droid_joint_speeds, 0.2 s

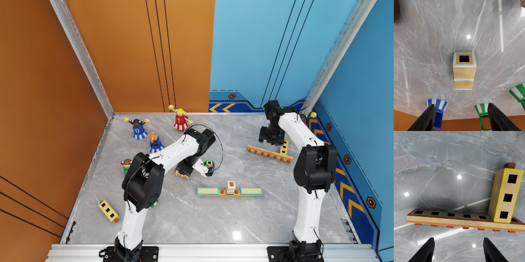R joints 5 124 112 -68 9 21, 461 -288 100, 17 -14 -98, -30 -95 8, 61. L joints -37 118 98 -72 -20 75, 340 118 83, 16 30 -94, -92 39 -3, 64. Camera -122 63 883, 64 0 -77, 0 -100 0

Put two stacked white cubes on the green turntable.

[-0.22, -0.04, -0.04, 0.01, 0.00, -0.12, 0.34, -0.01, 0.04, -0.11, 0.10, 0.03, 0.04, 0.32]
